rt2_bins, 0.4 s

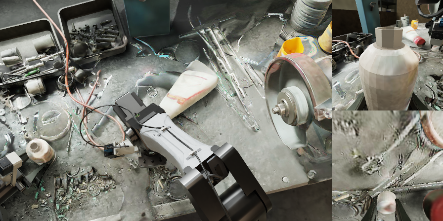R 318 -97 18, 1 -1 -100, 99 -12 1, 25. L 374 182 42, 53 -84 -8, -85 -53 -5, 52. Camera 78 -76 903, 37 -9 -92, -23 -97 0

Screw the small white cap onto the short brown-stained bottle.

0 128 128 135 128 127 128 255 132 109 145 130 129 125 223
